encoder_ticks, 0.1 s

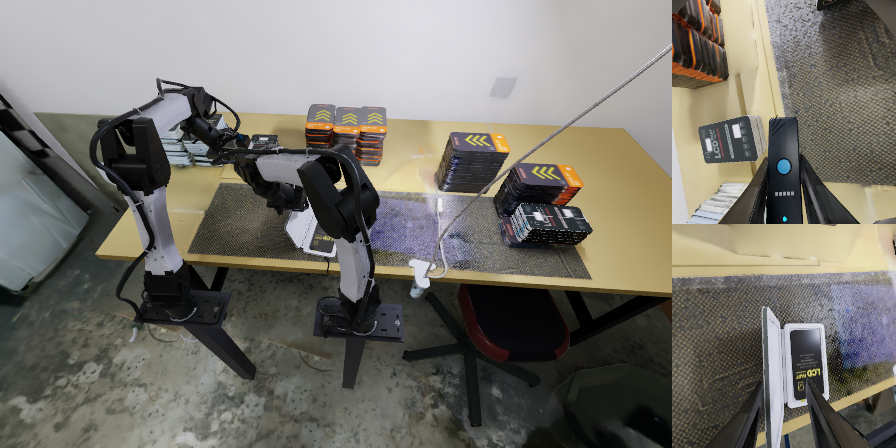R joints 49 101 75 -60 33 56, 287 -37 114, 45 -29 -84, -20 -95 23, 41. L joints 3 118 105 -66 28 105, 447 177 142, 21 -45 -87, -93 17 -31, 31. Camera -277 -185 737, 63 5 -78, 7 -100 0
2604,3192,2906,1362,2422,2683,41,2084,3388,3248,1295,2368,3239,31

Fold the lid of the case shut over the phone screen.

2499,3046,2775,1449,2258,2569,40,2084,3388,3248,1295,2368,3239,24
